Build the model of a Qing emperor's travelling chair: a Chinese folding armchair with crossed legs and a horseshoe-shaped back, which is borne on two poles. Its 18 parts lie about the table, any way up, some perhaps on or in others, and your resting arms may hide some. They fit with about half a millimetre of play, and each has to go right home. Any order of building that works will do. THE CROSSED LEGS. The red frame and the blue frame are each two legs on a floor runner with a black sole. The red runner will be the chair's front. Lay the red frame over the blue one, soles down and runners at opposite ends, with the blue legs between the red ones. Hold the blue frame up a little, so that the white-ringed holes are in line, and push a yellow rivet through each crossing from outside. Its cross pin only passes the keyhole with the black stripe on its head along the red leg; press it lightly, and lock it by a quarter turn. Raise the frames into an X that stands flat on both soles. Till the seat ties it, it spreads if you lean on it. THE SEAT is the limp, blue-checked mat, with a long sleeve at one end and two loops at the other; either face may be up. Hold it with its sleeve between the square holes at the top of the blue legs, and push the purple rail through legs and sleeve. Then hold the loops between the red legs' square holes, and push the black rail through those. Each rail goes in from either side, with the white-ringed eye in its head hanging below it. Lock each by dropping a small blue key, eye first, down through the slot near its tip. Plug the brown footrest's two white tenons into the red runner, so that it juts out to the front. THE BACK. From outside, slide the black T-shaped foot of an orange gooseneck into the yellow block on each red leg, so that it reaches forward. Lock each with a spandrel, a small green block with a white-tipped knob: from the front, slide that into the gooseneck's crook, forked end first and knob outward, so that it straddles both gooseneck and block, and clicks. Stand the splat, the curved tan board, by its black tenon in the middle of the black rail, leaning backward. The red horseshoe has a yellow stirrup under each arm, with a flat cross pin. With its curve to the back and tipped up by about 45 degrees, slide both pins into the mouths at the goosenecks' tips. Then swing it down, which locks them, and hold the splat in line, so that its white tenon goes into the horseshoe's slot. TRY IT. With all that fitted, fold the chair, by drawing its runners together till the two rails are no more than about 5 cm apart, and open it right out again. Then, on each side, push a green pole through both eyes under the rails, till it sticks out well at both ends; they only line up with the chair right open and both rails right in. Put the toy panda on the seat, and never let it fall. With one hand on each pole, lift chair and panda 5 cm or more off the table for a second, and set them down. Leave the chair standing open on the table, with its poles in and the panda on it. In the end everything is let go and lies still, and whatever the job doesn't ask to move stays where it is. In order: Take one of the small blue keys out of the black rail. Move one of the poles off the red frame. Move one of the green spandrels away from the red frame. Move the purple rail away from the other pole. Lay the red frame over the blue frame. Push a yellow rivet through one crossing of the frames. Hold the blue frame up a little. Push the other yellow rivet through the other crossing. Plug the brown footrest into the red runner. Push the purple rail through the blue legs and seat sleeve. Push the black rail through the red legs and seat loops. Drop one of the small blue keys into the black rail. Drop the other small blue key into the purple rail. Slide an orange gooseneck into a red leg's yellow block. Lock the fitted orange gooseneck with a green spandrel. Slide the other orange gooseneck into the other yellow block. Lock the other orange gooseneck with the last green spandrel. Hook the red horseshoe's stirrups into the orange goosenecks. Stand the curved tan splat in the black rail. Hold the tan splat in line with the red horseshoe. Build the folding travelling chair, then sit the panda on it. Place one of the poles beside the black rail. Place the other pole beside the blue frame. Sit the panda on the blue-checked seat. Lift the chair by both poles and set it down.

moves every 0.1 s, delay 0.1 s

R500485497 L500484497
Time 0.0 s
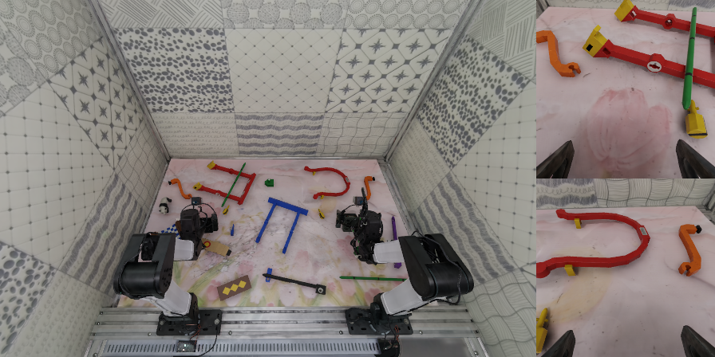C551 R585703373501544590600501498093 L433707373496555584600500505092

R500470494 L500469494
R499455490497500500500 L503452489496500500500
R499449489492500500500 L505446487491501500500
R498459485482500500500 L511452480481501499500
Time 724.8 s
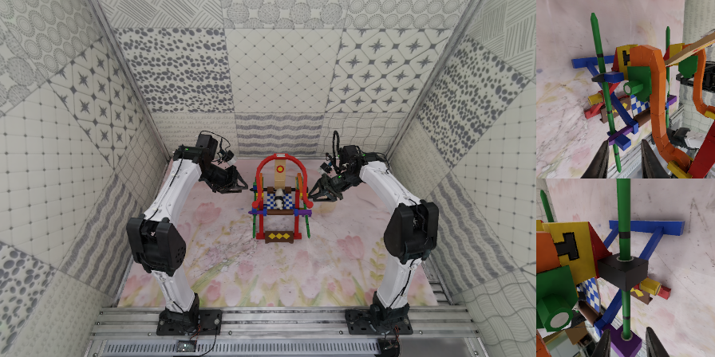C551 R541673369429570500570571498031 L479660371566574510575434491029

L503532499486502494500
L503529499487502494500
L505525498490501495500
L508521497492501496500
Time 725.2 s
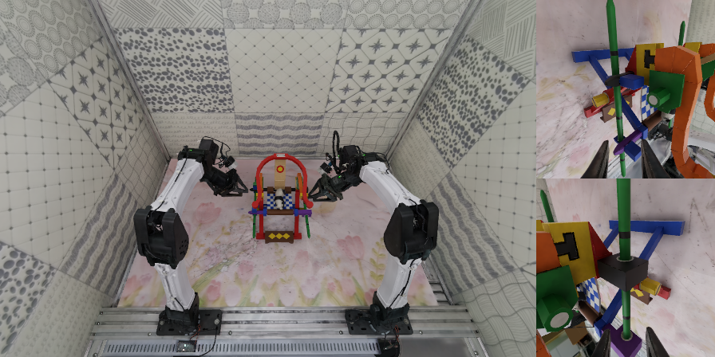C551 R541673369429570500570571498031 L479666372569573503573432497029

L509519497494501496500
L511517499495501496500
L511518499495501496500
L513517499495501496500
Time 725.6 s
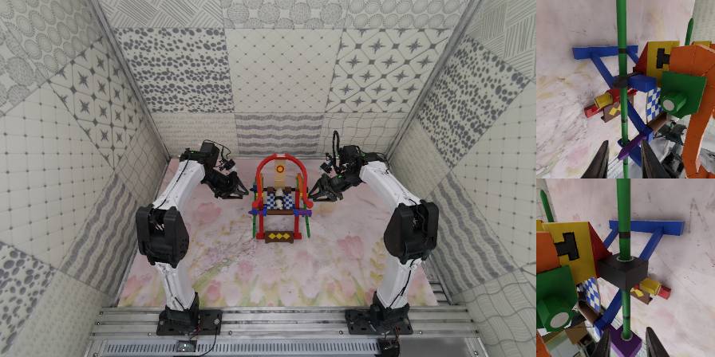C551 R541673369429570500570571498031 L479669372569572502572431499029

L512515499495501497500
L511513498495501497500
L509512498495501497500
L507512498495501497500
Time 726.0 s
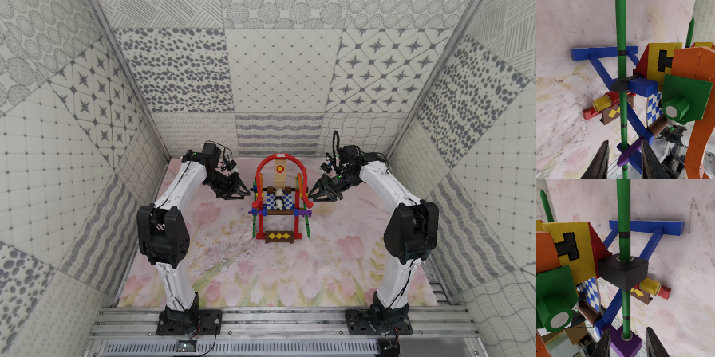C551 R541673369429570500570571498031 L480670372569572502572431499029

L507512497495502497500
L507513497495502497500
L507512497495502498500
L505508498497501498500
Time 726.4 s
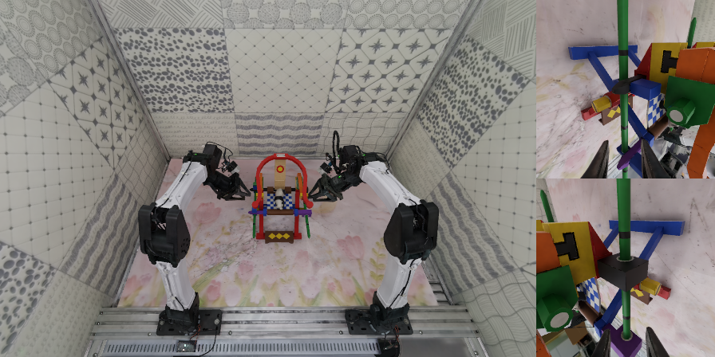C551 R541673369429570500570571498031 L481672372570571500571430500029

L503502499
hold
L499498501
L499498501
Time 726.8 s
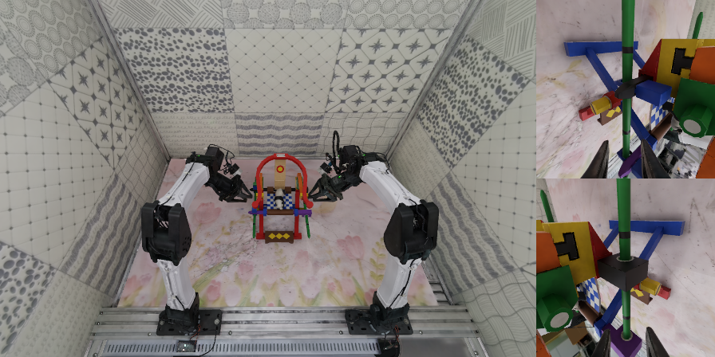C551 R541673369429570500570571498031 L482674371571570498570429501029

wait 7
R495505500 L505503500
R491509499 L509507500
R489512499 L511510499
R490513498 L512511498
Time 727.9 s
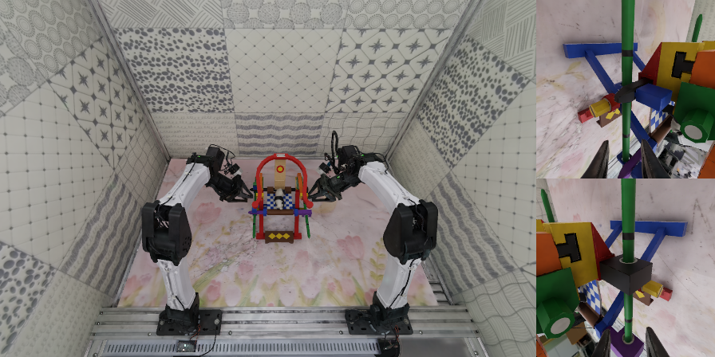C551 R539674369429570499570571499031 L483675372572570498570428502029

R494509500 L509507499
R495508501500501499492 L507505501501500501494
R495508501500501499492 L506505501501500501494
R494510500500501499495 L507507500
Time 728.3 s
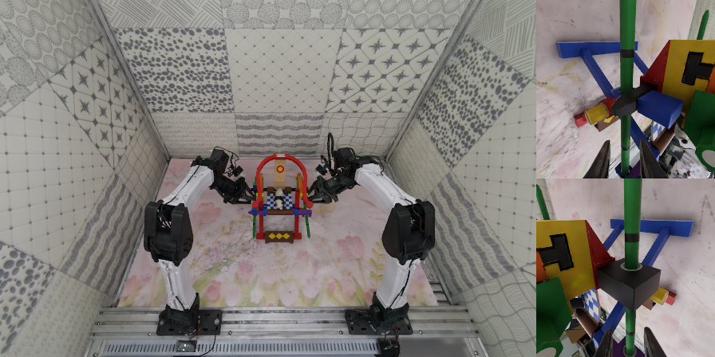C551 R537676369428570499570572499026 L486677371572569498569428502026

R494512499 L507509499
R495511500 L507509498
R498508501 L504507499
R500506501 L502505499
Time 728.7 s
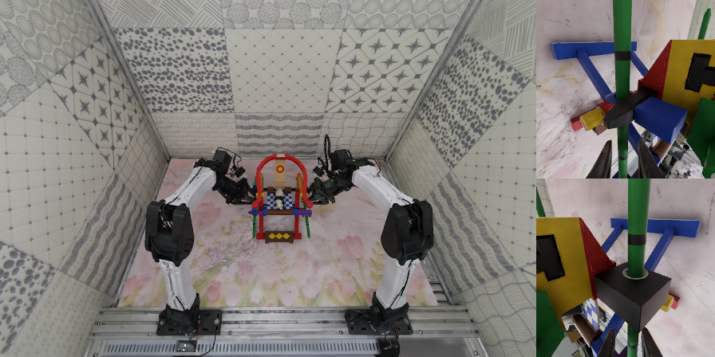C551 R535678369428569499569572500024 L488679371572569498569428501024

R501506500 L501504500
R502506499 L500504499
R502506499 L500504499
R501504499 L500504498
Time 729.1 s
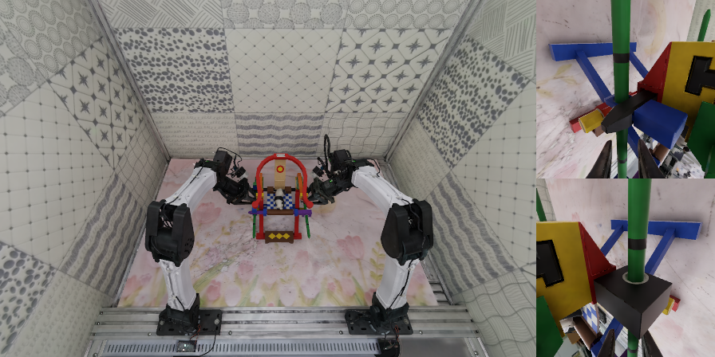C551 R535679369428569499569572499024 L489679371572569498569428501024

L500504499
L500503499
hold
hold
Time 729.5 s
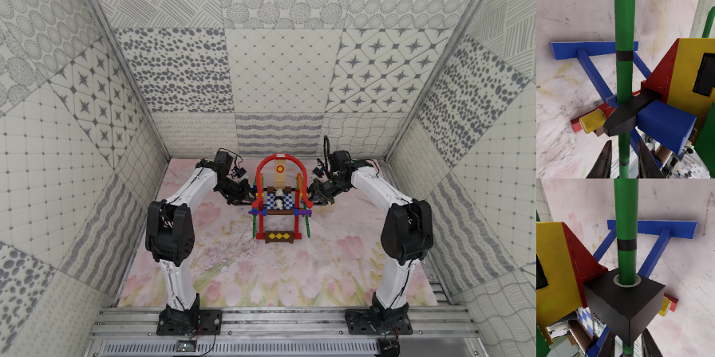C551 R535680369429570500570571498024 L489680371572570498570428501024

hold
hold
hold
R500499500500500500476 L500500500500500500476
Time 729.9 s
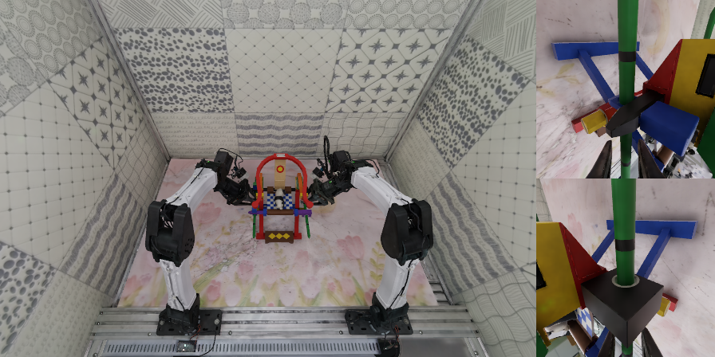C551 R535680369429571500571571498024 L489680371571570498570429501024

R500499500500500500476 L500499500500500500476
R501499500500500500492 L500500500500500500492
R501499500500500500492 L500500500500500500492
R501499500500500500492 L500500500500500500492
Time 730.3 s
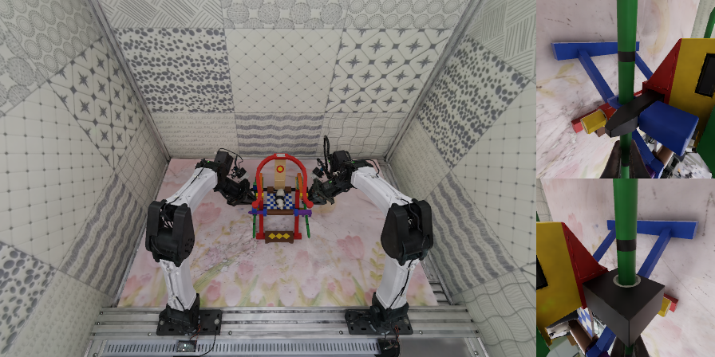C551 R535680369429570500570571498008 L489680371571570498570429501009

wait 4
R500498500 L500499500
R499497501 L500498500
R499496501 L500497500
R499495501 L500495500
R498493501 L500494500
R498492501 L500492500
R498490501 L500490500
R498489501 L501489500
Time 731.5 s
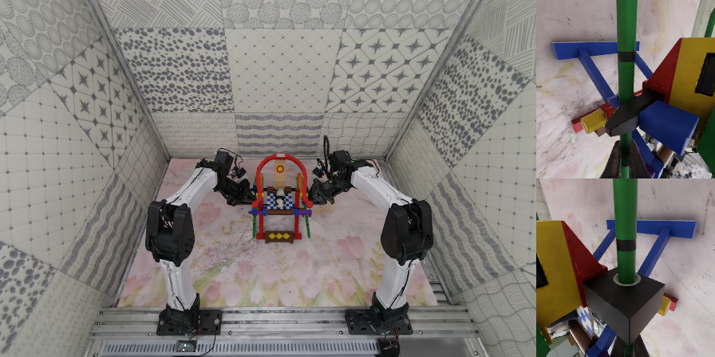C551 R535680369429571499571571498008 L489680371571570497570429502009

R497488502 L501489501
R497487502 L501488501
R497486502 L501487501
R497486502 L501487501
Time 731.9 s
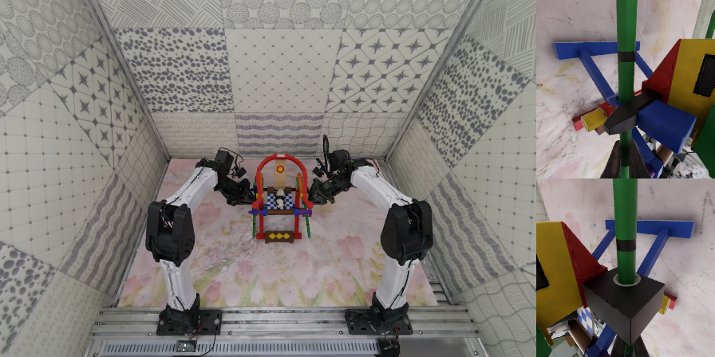C551 R535679369431572499572569498008 L489679371570571497571430501009

R496487502501500503492 L501488501
R496488502501500503492 L500489501
R496488502501500503492 L500489501
R496488502501500503492 L501489501
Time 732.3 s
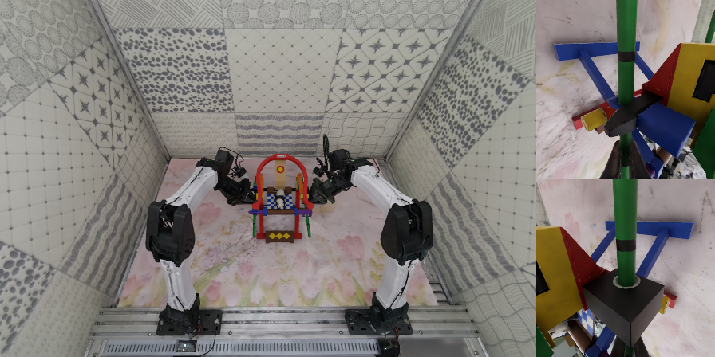C551 R535679369431572499572569498008 L489679371570571497571430501009

R496488502501500503492 L501489501
R496489502501500503492 L500491501
R496492502501500503492 L501493501
R496494501501500503492 L501495501
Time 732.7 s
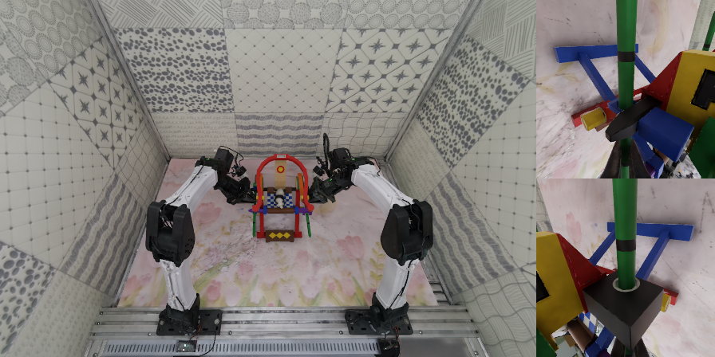C551 R535677369431573499573569498008 L489677371570571497571430502009

R496495501501500503492 L501495500
R497495501501500503492 L501495501
R497495501501500503492 L502496501
R497495501501500503492 L502496501
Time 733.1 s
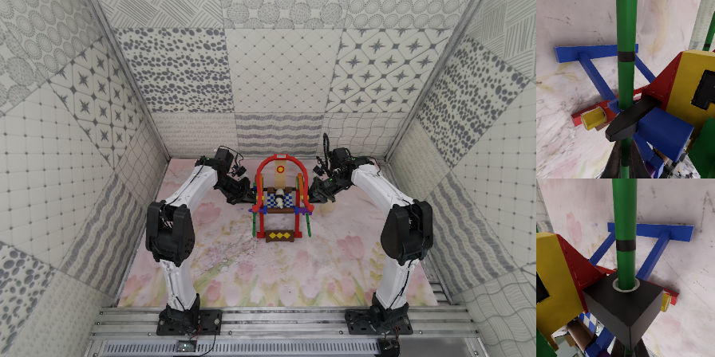C551 R535677369431572499572569498008 L489677371570572497572430502009

R497495502 L502496501
R497495502 L502497501
R498496502 L502497501
R498496502 L502497501
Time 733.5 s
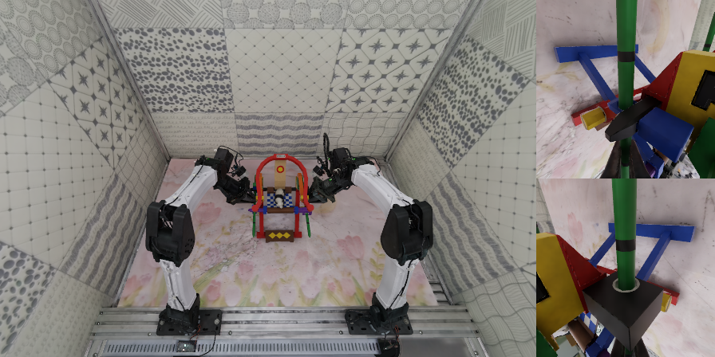C551 R535677369431572499572569497008 L488677371570572497572430502009

R498497501 L502497501
R499497501 L502497501
R499498501 L502497500
R499498501 L502498500
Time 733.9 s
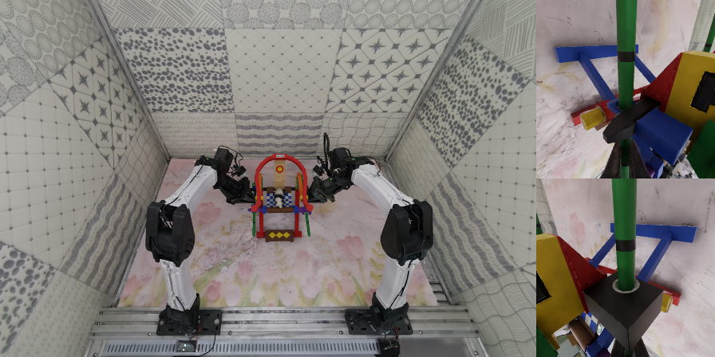C551 R534677369430571499571570498008 L488677371570572497572430502009

L502498500
L501498500
L501498500
L502498500
L502498500
L502499500
L502499500
L502498500
L501499500
R500497500 L501497500
R500495500 L501495500
R500494500 L501493500
R500492500 L501492499
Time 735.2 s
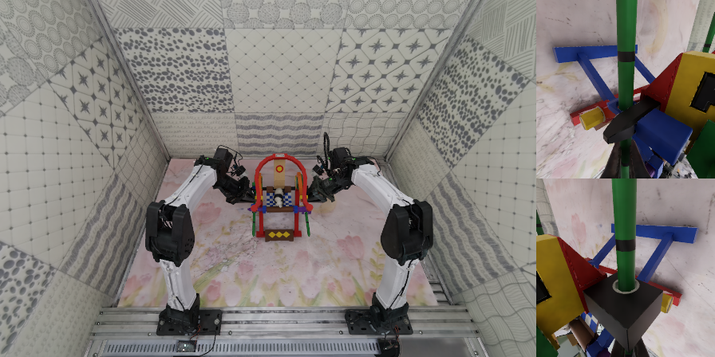C551 R534676369429571500571571498008 L488676371570571498571430502009

R500491499 L501491499
R500490498 L501490498
R500488497 L501489497
R500487497 L501488497
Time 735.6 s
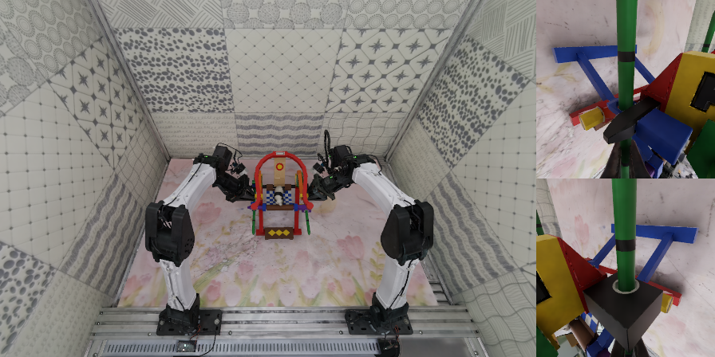C551 R534674370429570501570571499008 L488674372570571498571430501009

R500487497 L501488497
R500488497 L501488496
R500489496 L501489496
R500490496 L501490496
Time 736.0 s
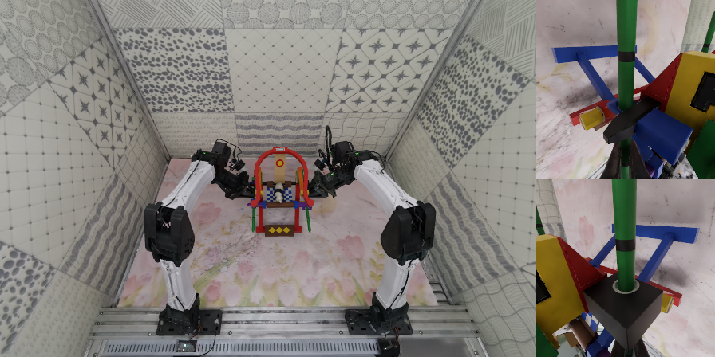C551 R534670370429570501570571499008 L488670372571571499571429501009

R500490496 L501490496
R500490497 L501490496
R500491497497499499492 L501492497
R500493497497500499492 L502493496497500501492
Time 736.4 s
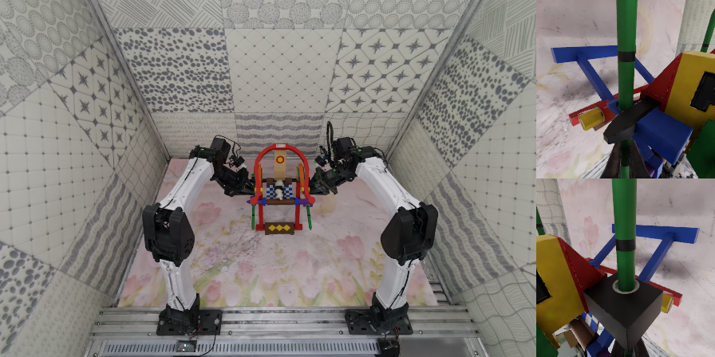C551 R534664370429570502570571500008 L488664372571570500570429500009

R500497497496500499492 L501496497496500501492
R500501497496500499492 L501499497496500501492
R500502498496499498492 L501501497496500502492
R500502498496499498492 L501503498496500502492
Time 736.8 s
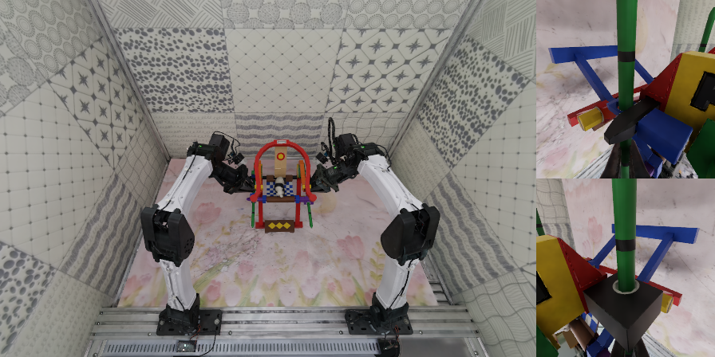C551 R534660370428570503570572501008 L488660372572570500570428499009

R500503499495500498492 L501504498496500502492
R499506499495500498492 L501505499495500502492
R499510500495500498492 L501508499495500503492
R499513500495499498492 L501510499495500503492
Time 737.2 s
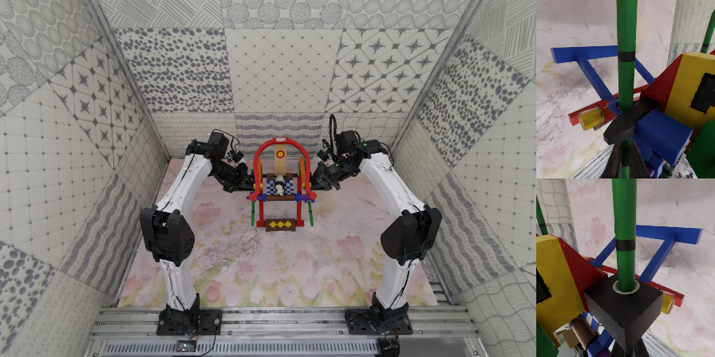C551 R534657369428570503570572501008 L488658371572569500569428499009

R499513500495499498492 L501512499496500503492
R499513501495499498492 L501512500496500503492
R499514501495499498492 L501512500496500503492
R499514501495499498492 L500512500496500503492
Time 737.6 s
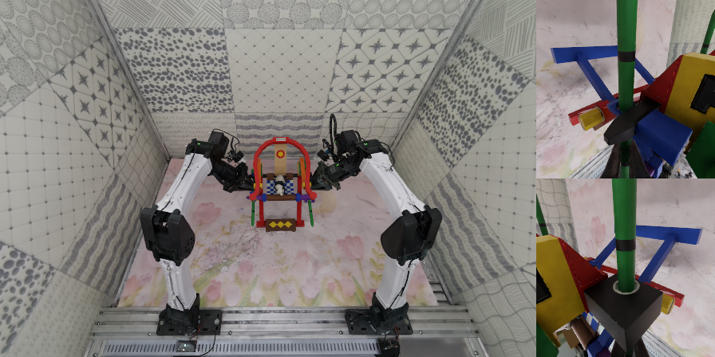C551 R534657369428570503570572501008 L488658371572569500569428499009

R499514501496499498492 L500509500497500502492
R499509501 L500504500
R499503501
hold
